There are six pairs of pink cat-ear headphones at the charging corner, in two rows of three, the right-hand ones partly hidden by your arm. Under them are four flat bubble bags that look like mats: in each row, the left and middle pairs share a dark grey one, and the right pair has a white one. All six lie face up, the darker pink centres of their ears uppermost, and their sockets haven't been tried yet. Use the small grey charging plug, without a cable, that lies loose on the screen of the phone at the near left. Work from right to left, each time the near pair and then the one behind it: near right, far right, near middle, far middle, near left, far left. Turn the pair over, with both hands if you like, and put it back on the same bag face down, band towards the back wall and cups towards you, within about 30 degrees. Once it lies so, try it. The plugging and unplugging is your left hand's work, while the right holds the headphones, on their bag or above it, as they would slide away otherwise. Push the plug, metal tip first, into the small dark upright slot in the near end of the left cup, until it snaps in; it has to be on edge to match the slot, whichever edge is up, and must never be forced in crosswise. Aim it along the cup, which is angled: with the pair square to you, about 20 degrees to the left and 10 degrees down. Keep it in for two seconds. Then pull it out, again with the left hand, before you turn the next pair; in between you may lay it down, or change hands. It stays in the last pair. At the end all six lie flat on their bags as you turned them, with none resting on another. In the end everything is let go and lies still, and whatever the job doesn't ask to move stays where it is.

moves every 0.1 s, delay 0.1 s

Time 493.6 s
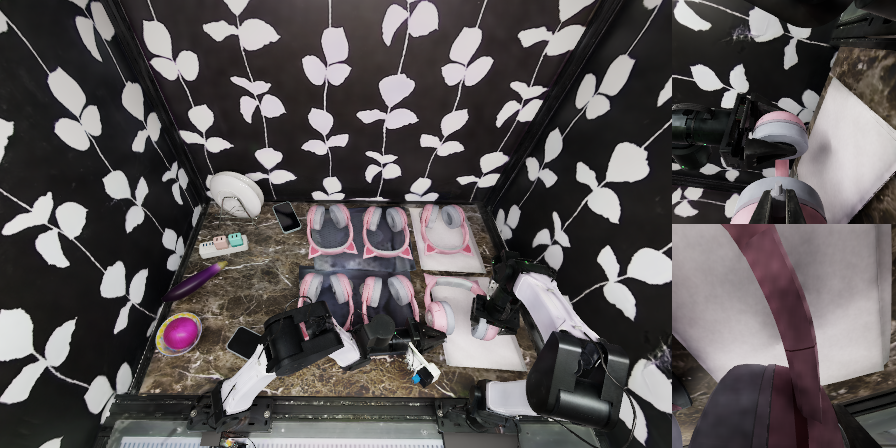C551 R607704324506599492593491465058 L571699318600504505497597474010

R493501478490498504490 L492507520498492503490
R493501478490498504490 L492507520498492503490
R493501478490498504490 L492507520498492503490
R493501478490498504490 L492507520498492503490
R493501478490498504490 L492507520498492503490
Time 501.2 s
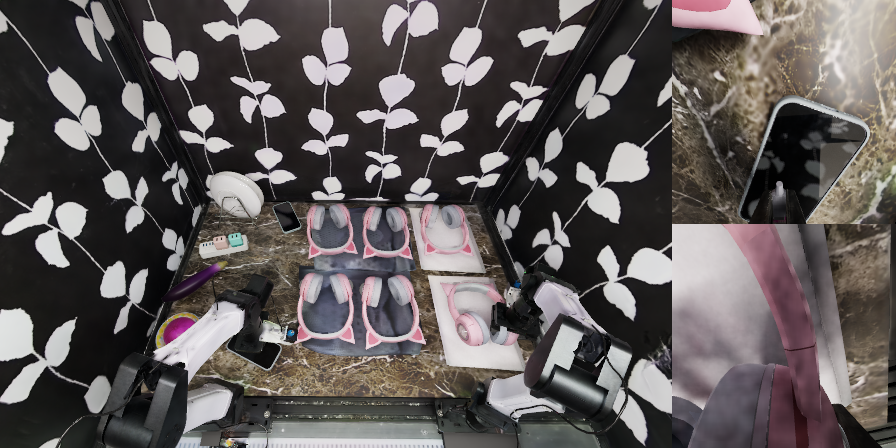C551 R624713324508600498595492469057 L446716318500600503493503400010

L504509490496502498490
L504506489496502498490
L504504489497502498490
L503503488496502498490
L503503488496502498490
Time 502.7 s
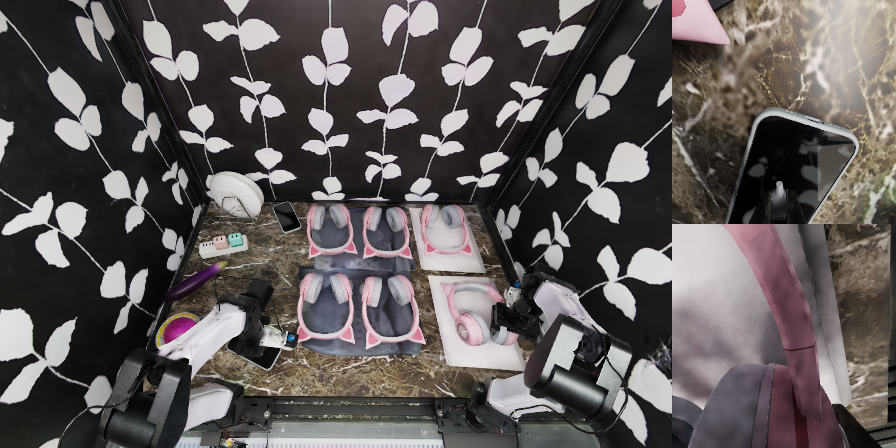C551 R624713324508600498595492469057 L447719315502600499491499400010

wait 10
R500504500 L500503502
R500509500 L500506501
R500512500 L500508502
R500513501 L500511501
R501513502 L499510499
R501512503 L499509498
R502509503 L499506498
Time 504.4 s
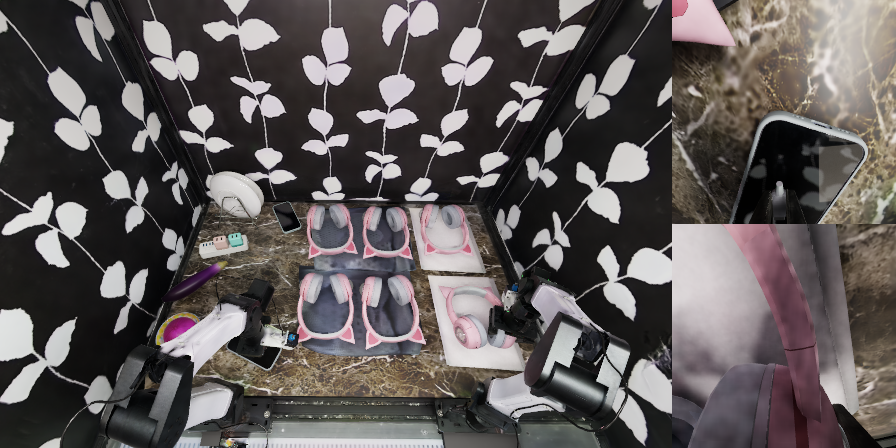C551 R623716323507600497595492469057 L447720316502600500491500400010

R502505503 L499506498
R502504502500500500514 L499506497499500501518
R501504503501500500512 L499506497499500501518
R501504503500500500511 L499505497499500501515
R501504501 L499503499
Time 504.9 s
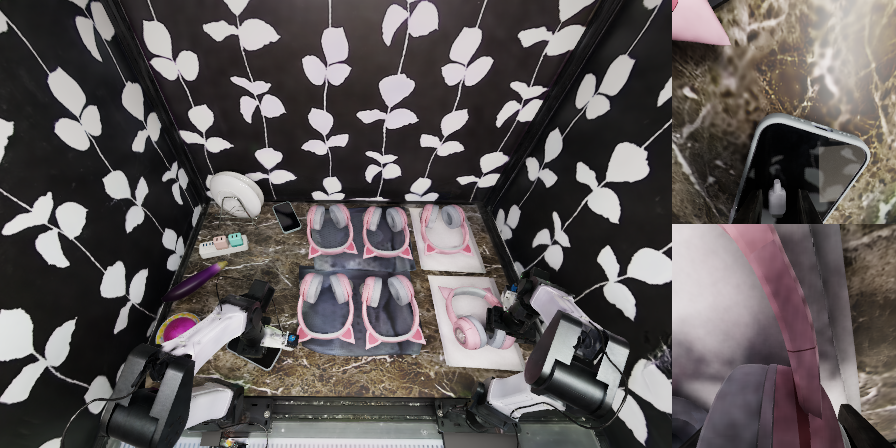C551 R623717324507600498595492469069 L447721316502600499491500400027

R500503499
R500502498
R500486499 L499485500
R499472499 L499470500
R498451501 L499453500
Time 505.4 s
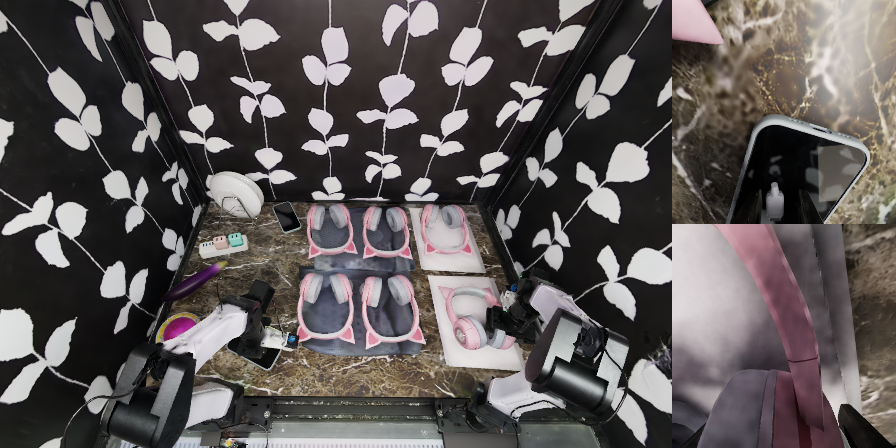C551 R623718324507600497595493469069 L447721316502600499491499400027

R498434501 L499442501
R495437508502499500500 L498458496
R492448512501498501500 L497478490496499502500
R491465511499498502500 L496493487495500502500
R492483519500498502469 L497496491497500501500
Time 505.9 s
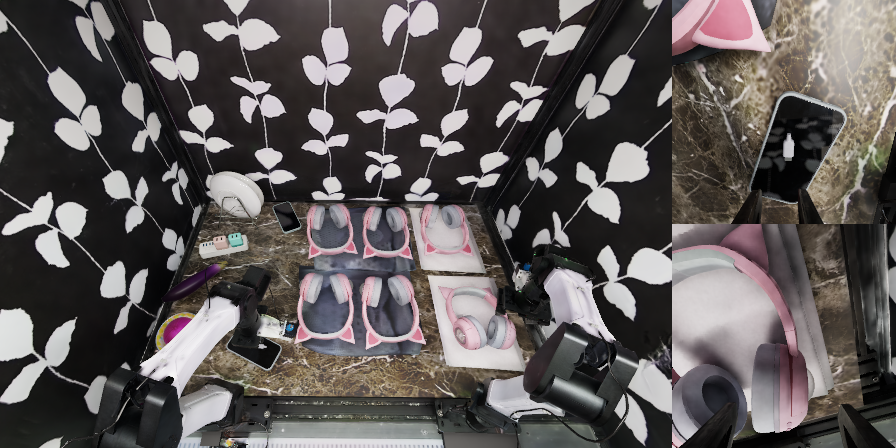C551 R624696331510599504595492470069 L447707317503600500491501400027

R494496528501498502469 L499495496
R496503538503498502484 L499495498
R498500532504498501500 L499495499
R501498537507499500500 L500496501
R502497541509498499500 L501496502
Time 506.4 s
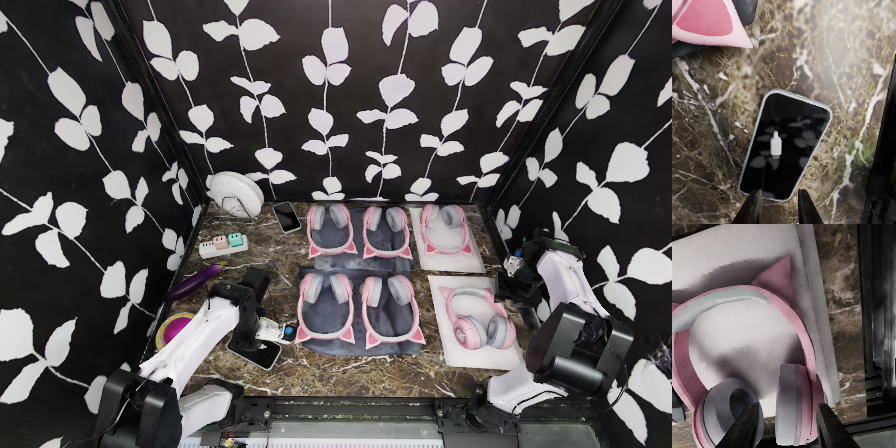C551 R622697340506600503596495473039 L446706315502600498491499400027

R502499550510497499500 L501498503
R501499540508498499500 L500499502
R501499541508498499500
R501498544509498499500
R502499552510497499500
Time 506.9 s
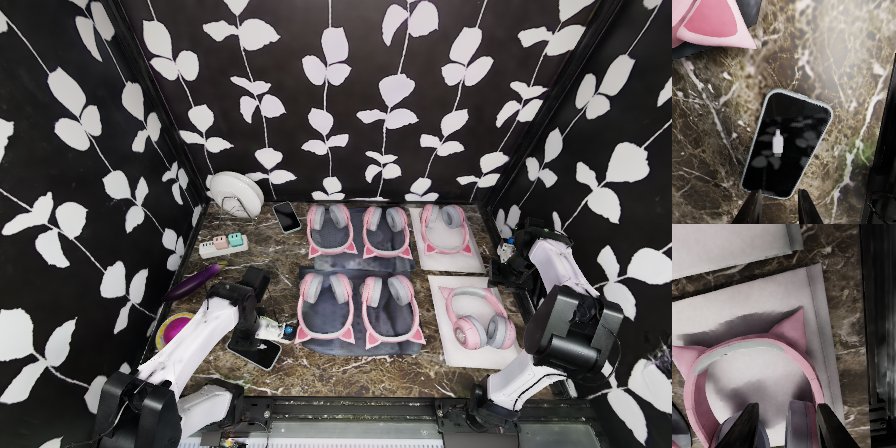C551 R622699354507599510597496476039 L447706316502600499491499400027

R501499541508498499500
R501498541508498499500
R501498543509498499500
R501498552510497499500
R500499541509498500500
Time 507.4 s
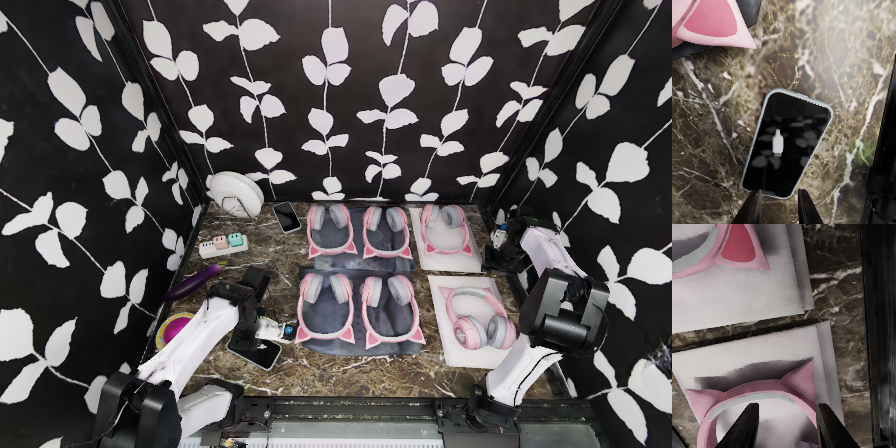C551 R623701369507598517598497478039 L446706316502600499491499400027

R500499541508498500500
R500498543509497500500
R501499553510497499500
R499499542508497499500
R499500541508497500500
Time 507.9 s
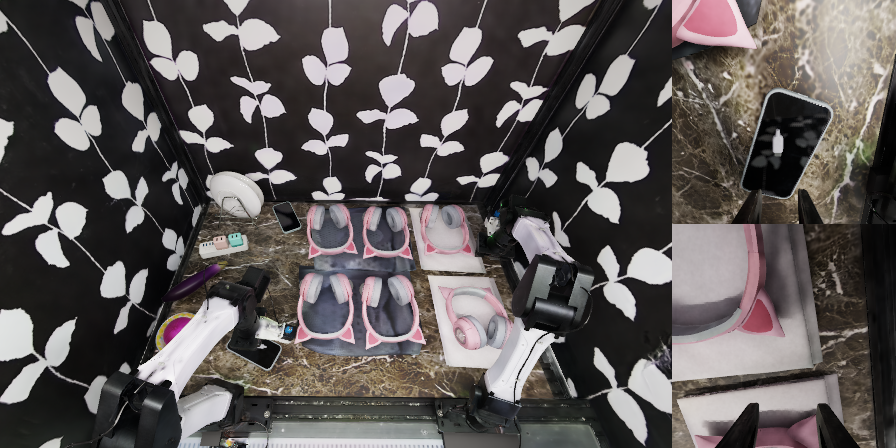C551 R623704385506597525598498481039 L446706316502600499491499400027

R499498540508497500500
R501498544509497500500
R499499538508497499500
R498499532506497499500
R498497528506498499500
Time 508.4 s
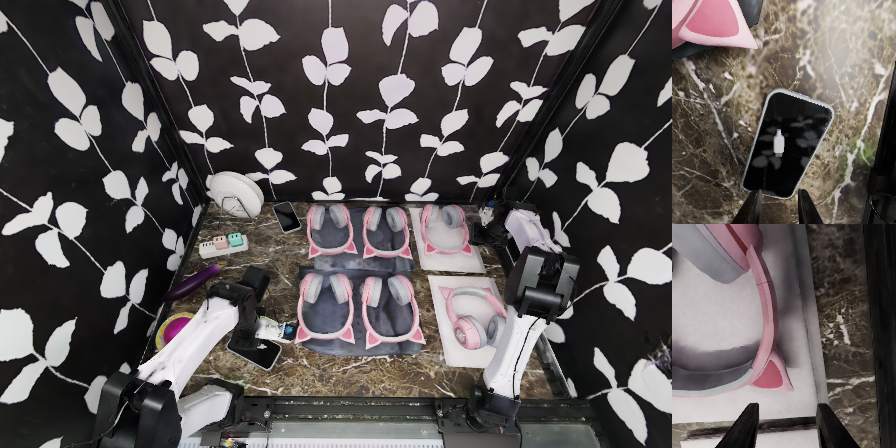C551 R624706397506595531599500484039 L447706316502600500491500400027

R499496526506498500500
R499497521505498500500
R500497519504498500500
R499497518504498500500
R499497517504498500500
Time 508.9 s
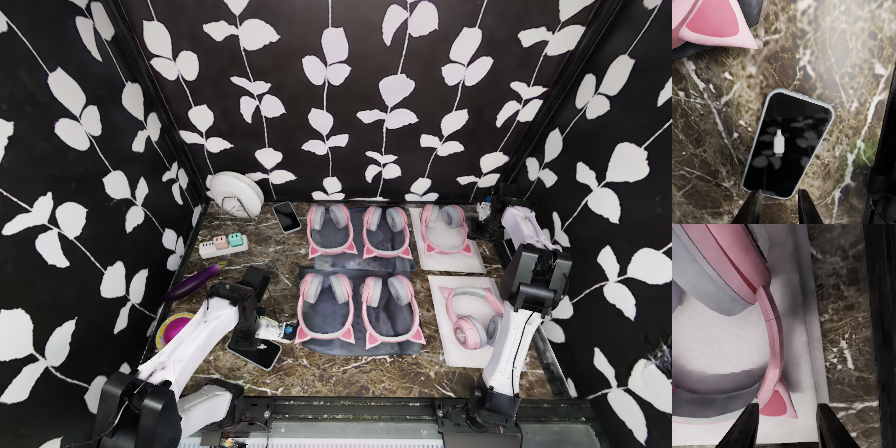C551 R624706405505594535599500485039 L447706316502600500491500400027

R498498515503498500500
R498498514503498499500
R497498512503498499500
R497498508
R498498508
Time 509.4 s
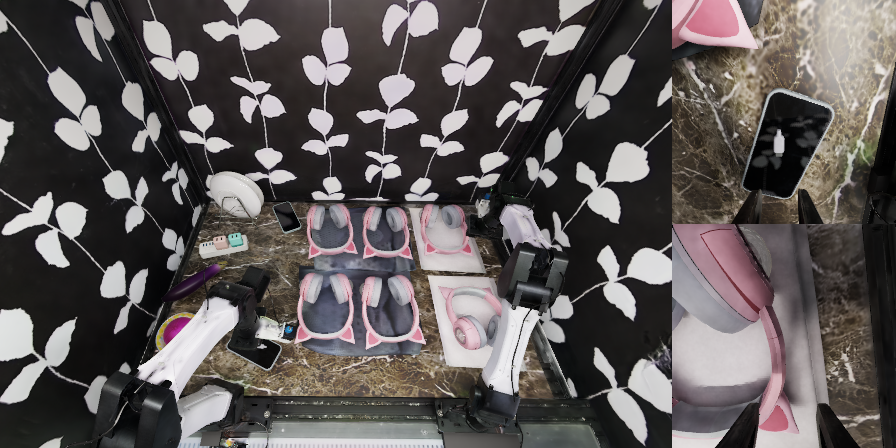C551 R624706407505593536599500485039 L447706316502600500491500400027

R499497507
R499498507
R499498507
R499498507
R500498506
R500498504
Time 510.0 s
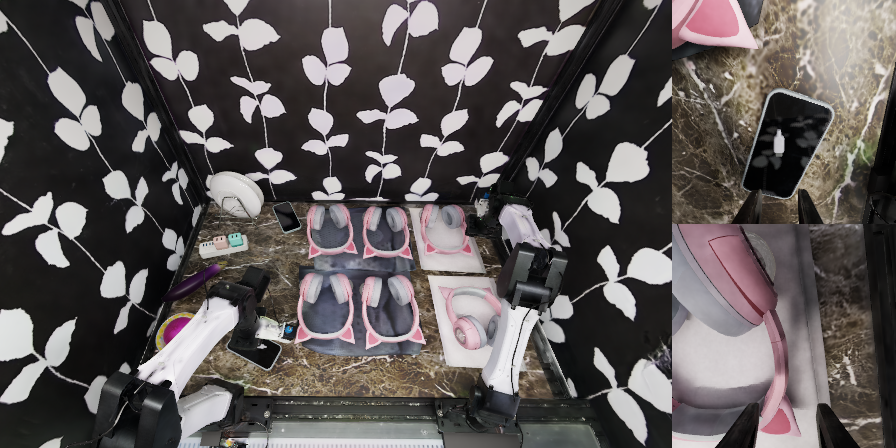C551 R623706409505593537599500486039 L447706316502600500491500400027

R501498502
hold
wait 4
R498509502
R496517503
R496526506
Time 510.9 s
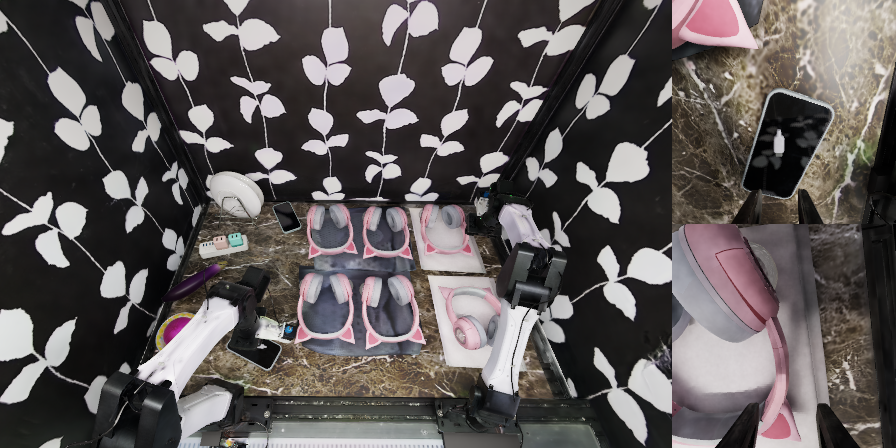C551 R623706410505592539599500487039 L447706316502600500491500400027

R496531506
R497531506
R499527504
R500520503
R500514503
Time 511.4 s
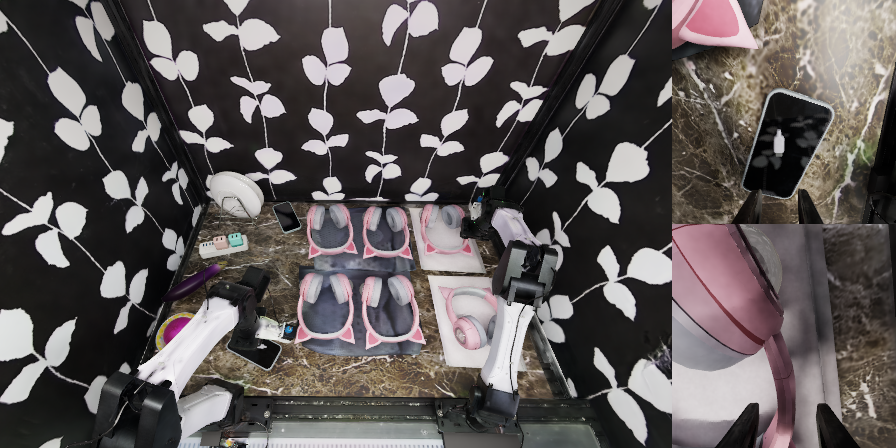C551 R623715413505592538599500488039 L447706316502600500491500400027

R500512503
R499512502
R499512502
R499511503
R499509502
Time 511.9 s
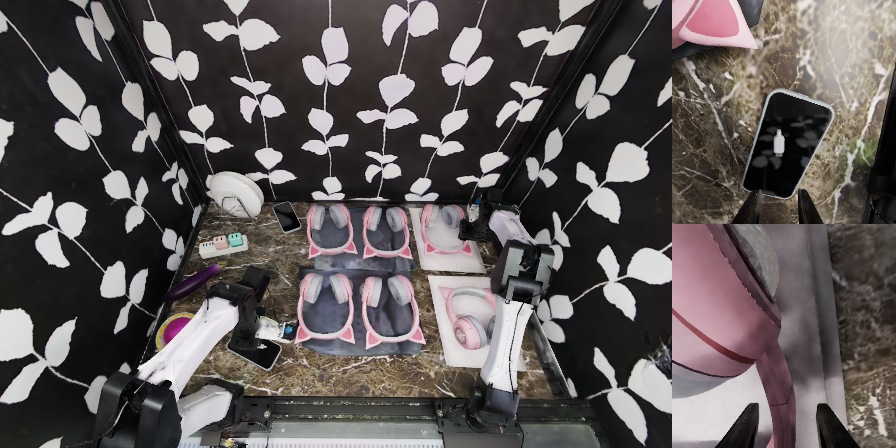C551 R623719414505592539599500488039 L447706316502600500491500400027

R499506501
R499502501
hold
hold
hold
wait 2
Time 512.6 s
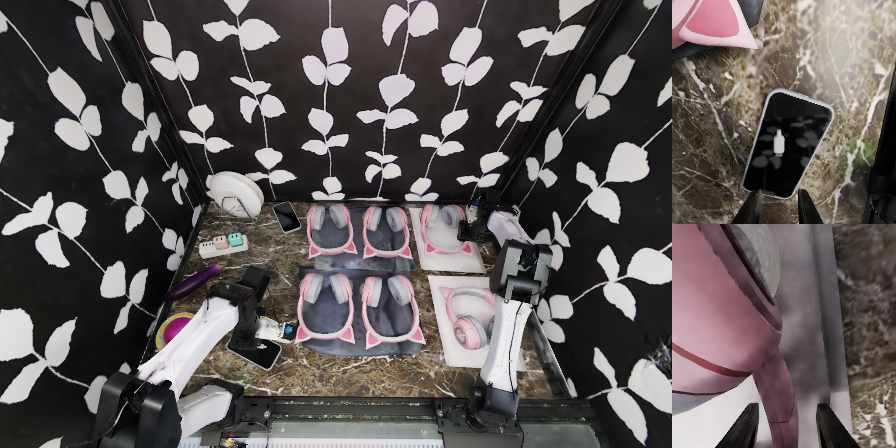C551 R623721414505592538599500488039 L447706316502600500491500400027

hold
hold
hold
R501501499500501499462
R501501499500501499462
